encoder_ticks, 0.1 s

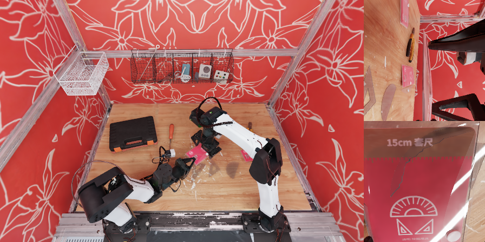R joints 39 118 112 -85 -5 89, 289 -47 139, -6 6 -100, -76 -65 1, 93. L joints -51 87 16 62 -2 -87, 240 11 129, 65 -74 -15, 6 -14 99, 8. Camera -133 58 875, 64 0 -77, 0 -100 -1
2497,3390,3317,1083,1994,3057,93,1465,3035,2234,2750,2024,1053,8

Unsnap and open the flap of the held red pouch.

2461,3292,3201,1095,1954,3017,93,1466,3032,2234,2736,2030,1053,0
